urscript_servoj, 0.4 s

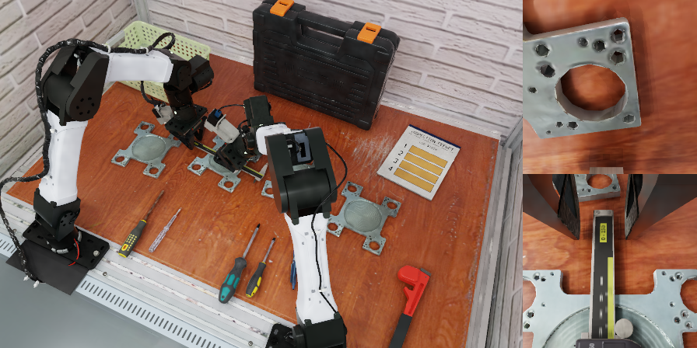R joints 34 128 86 -12 -30 -35, 369 90 26, 9 71 -70, 99 -12 0, 55. L joints -15 119 87 -56 9 -97, 375 183 19, -3 -15 -99, 99 -13 -1, 35. Camera -236 -295 882, 55 25 -80, 42 -91 0
servoj([0.5879, 2.2297, 1.5070, -0.2170, -0.5191, -0.6119]) # right
rq_move(101) # right
servoj([-0.2540, 2.0802, 1.5177, -0.9817, 0.1542, -1.6925]) # left
rq_move(156) # left

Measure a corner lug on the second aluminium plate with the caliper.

servoj([0.5870, 2.2314, 1.4942, -0.2248, -0.5037, -0.6131]) # right
rq_move(99) # right
servoj([-0.2665, 2.0514, 1.5990, -1.1011, 0.0975, -1.6097]) # left
rq_move(155) # left
